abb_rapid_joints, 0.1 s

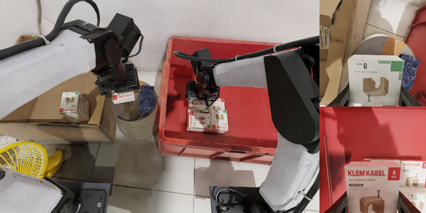R joints 20 121 66 -21 7 22, 389 -140 114, 28 -2 -96, -4 -100 1, 65. L joints -25 98 74 -55 -7 -38, 326 131 265, 23 4 -97, 24 -97 2, 65. Camera 46 6 730, 43 1 -90, 3 -100 0
T_ROB_R: MoveAbsJ [20.0,120.7,66.0,-21.2,7.2,21.7], vmax, fine, tool0;
T_ROB_R: g_MoveTo 65.2;
T_ROB_L: MoveAbsJ [-25.1,98.4,74.1,-55.4,-7.2,-38.1], vmax, fine, tool0;
T_ROB_L: g_MoveTo 65.2;

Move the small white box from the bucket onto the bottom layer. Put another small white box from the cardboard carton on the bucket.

T_ROB_R: MoveAbsJ [19.4,122.4,65.6,-18.9,7.4,21.8], vmax, fine, tool0;
T_ROB_R: g_MoveTo 53.6;
T_ROB_L: MoveAbsJ [-25.3,99.0,72.1,-53.2,-9.1,-39.6], vmax, fine, tool0;
T_ROB_L: g_MoveTo 54.0;
